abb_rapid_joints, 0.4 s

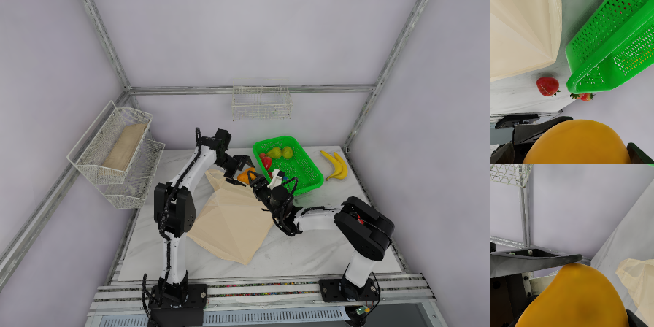R joints 47 103 47 55 17 75, 379 32 205, 86 50 -2, 12 -24 -96, 65. L joints -19 119 114 -68 42 -78, 391 45 201, -2 -70 -71, 78 -45 43, 81. Camera -123 75 860, 66 -2 -75, -3 -100 0
T_ROB_R: MoveAbsJ [47.3,103.2,47.2,54.8,16.8,74.8], vmax, fine, tool0;
T_ROB_R: g_MoveTo 65.3;
T_ROB_L: MoveAbsJ [-19.5,118.5,113.8,-67.8,42.2,-78.1], vmax, fine, tool0;
T_ROB_L: g_MoveTo 81.4;

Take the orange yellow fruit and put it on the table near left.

T_ROB_R: MoveAbsJ [47.2,103.1,47.2,54.7,16.9,74.8], vmax, fine, tool0;
T_ROB_R: g_MoveTo 60.6;
T_ROB_L: MoveAbsJ [-19.6,118.0,113.4,-68.1,41.9,-77.7], vmax, fine, tool0;
T_ROB_L: g_MoveTo 65.8;
